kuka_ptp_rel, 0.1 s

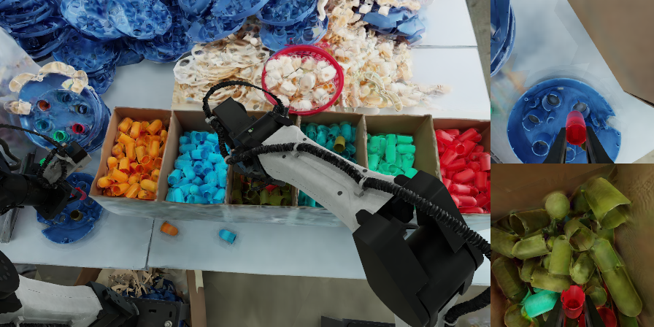R joints 46 118 86 -51 13 58, 317 10 97, 25 -6 -97, -24 -97 0, 20. L joints 45 96 52 -42 18 79, 236 421 78, 25 -17 -95, -58 -82 0, 18. Camera 60 1 777, 36 7 -93, 9 -99 -4

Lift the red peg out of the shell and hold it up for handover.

R: GRIP(11.2)
L: GRIP(15.0)
